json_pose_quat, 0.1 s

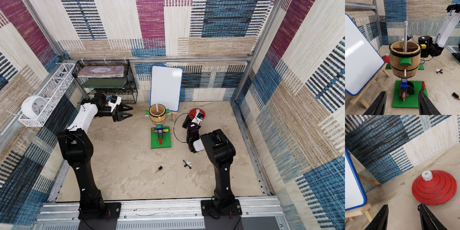R 512 -196 95, 98 -8 -16, -15 -87 -47, 41. L 446 167 250, 8 -99 -15, -100 -8 -1, 45. Camera -107 -65 902, 62 -1 -78, -2 -100 -1
{"right": {"position": [0.512, -0.196, 0.095], "rotation": [0.131, -0.730, 0.218, -0.634], "gripper": 0.041}, "left": {"position": [0.446, 0.167, 0.250], "rotation": [0.439, 0.553, -0.519, 0.482], "gripper": 0.045}}

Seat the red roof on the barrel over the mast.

{"right": {"position": [0.531, -0.217, 0.081], "rotation": [0.058, -0.750, 0.141, -0.643]}, "left": {"rotation": [0.439, 0.552, -0.519, 0.483], "gripper": 0.046}}
